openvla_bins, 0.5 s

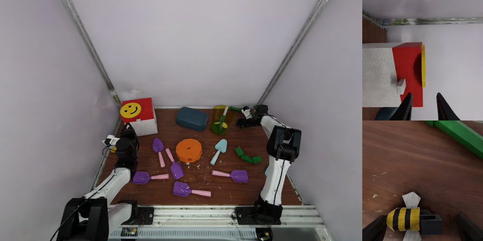R 478 21 995, -11 12 99, 97 -18 13, 90. L -286 33 709, -29 -73 61, 0 -64 -77, 36. Camera 800, -1 -64 -77

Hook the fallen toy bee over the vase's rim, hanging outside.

128 128 128 128 128 128 247 128 128 128 128 128 128 99
